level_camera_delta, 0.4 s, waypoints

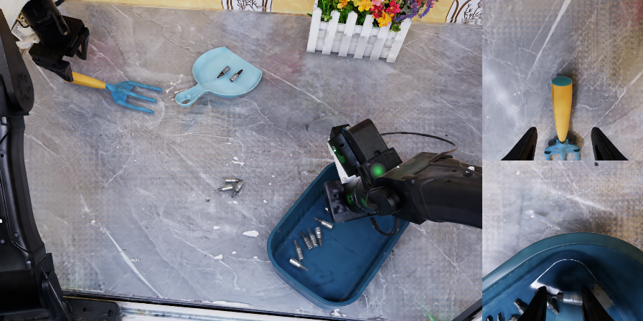R 174 692 350, -9 91 40, 97 -1 25, 33. L -349 667 645, 4 99 10, 32 -11 94, 55. Camera 726, -1 85 53, 100 1 0

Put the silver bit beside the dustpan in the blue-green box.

R500499500501500500514 L500500500500500500501
